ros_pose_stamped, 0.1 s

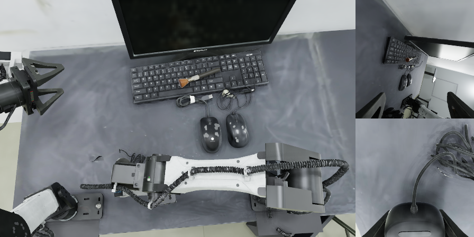R 44 44 38, -1 4 -100, 99 13 0, 59. L 286 269 226, 51 -74 -43, 26 -34 90, 82. Camera -16 -2 821, 31 -1 -95, -5 -100 0
right_pose: {position: {x: 0.0437, y: 0.0436, z: 0.0384}, orientation: {x: -0.658, y: -0.753, z: -0.013, w: 0.019}}
right_gripper: {position: 0.0587}
left_pose: {position: {x: 0.2855, y: 0.2691, z: 0.2263}, orientation: {x: 0.804, y: 0.261, z: 0.152, w: 0.512}}
left_gripper: {position: 0.0824}

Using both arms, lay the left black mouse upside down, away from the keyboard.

right_pose: {position: {x: 0.0430, y: 0.0262, z: 0.0224}, orientation: {x: -0.655, y: -0.755, z: 0.006, w: 0.000}}
right_gripper: {position: 0.0477}
left_pose: {position: {x: 0.2856, y: 0.2691, z: 0.2262}, orientation: {x: 0.804, y: 0.261, z: 0.152, w: 0.512}}
left_gripper: {position: 0.0837}
